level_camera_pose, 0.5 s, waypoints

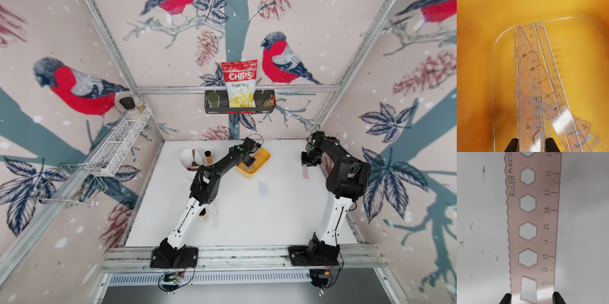R 477 730 516, 4 99 14, 96 0 -27, 30. L 129 736 564, 34 81 47, 64 17 -75, 18. Camera 798, -1 76 65, 100 1 0
R619683379504599514596500473030 L532684391534581547564517425018

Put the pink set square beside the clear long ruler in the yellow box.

R619683379504599514596500473000 L535687392539578549562517424028
